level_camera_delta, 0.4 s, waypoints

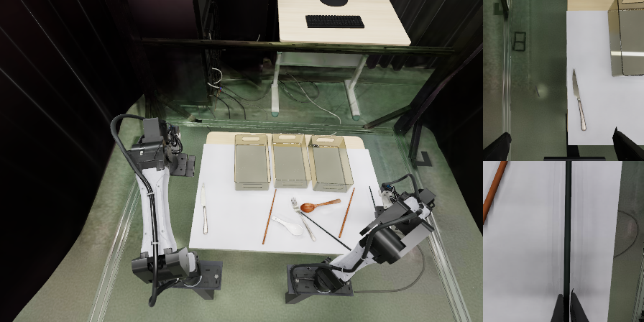R 546 941 371, 4 95 31, 100 -3 -4, 5. L -208 676 435, 1 89 46, 100 2 -6, 92. Camera 981, 0 83 56, 100 0 0

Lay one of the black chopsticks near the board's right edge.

R492525494497500504495 L500500500
